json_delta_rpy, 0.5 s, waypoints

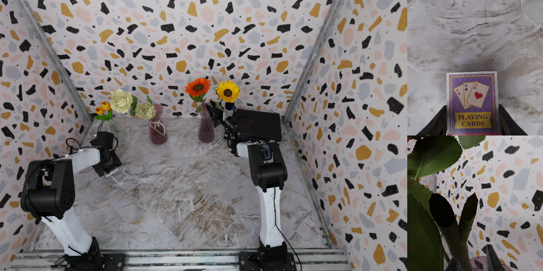R 567 -112 276, 64 69 33, 71 -70 7, 28. L 396 364 40, 36 31 -88, 64 -77 -1, 60. Camera -132 -60 888, 65 -2 -76, -1 -100 2

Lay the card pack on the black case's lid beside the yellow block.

{"right": {"position": {"x": -0.1, "y": 1.4, "z": -4.8}, "rotation": {"roll": -0.3, "pitch": 0.3, "yaw": 0.5}}, "left": {"position": {"x": -37.3, "y": -195.8, "z": 17.3}, "rotation": {"roll": 0.5, "pitch": -1.5, "yaw": 1.5}, "grip": 0.20}}
